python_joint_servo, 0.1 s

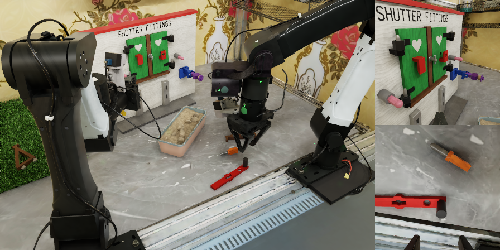R joints 60 78 50 -62 0 49, 100 -119 80, 0 1 -100, 21 -98 -1, 37. L joints -25 100 27 79 22 -2, 361 77 193, 70 -71 9, -71 -70 0, 0. Camera -355 291 545, 73 -39 -56, -47 -88 0
right.servo_j([1.052, 1.364, 0.873, -1.074, -0.006, 0.862])
right.gripper.move(0.037)
left.servo_j([-0.443, 1.750, 0.465, 1.380, 0.376, -0.029])
left.gripper.move(0.000)

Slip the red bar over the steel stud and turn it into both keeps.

right.servo_j([1.051, 1.360, 0.865, -1.068, -0.007, 0.863])
right.gripper.move(0.038)
left.servo_j([-0.441, 1.753, 0.468, 1.389, 0.377, -0.030])
